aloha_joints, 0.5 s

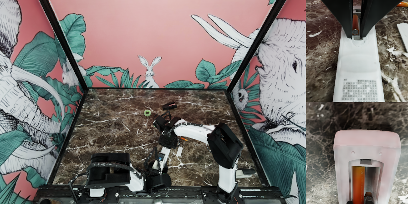R joints 46 112 75 -51 0 68, 248 -39 34, 3 4 -100, -37 -93 -5, 9. L joints -83 107 29 29 -50 -42, 161 -8 15, 80 -34 -50, -38 -92 2, 48. Camera -128 47 889, 64 0 -77, 1 -100 1
[-1.456, 1.863, 0.511, 0.504, -0.876, -0.726, 0.52, 0.811, 1.947, 1.318, -0.886, 0.004, 1.191, 0.10]

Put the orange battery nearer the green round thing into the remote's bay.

[-1.462, 1.864, 0.511, 0.503, -0.882, -0.727, 0.36, 0.807, 1.939, 1.296, -0.836, 0.067, 1.210, 0.26]
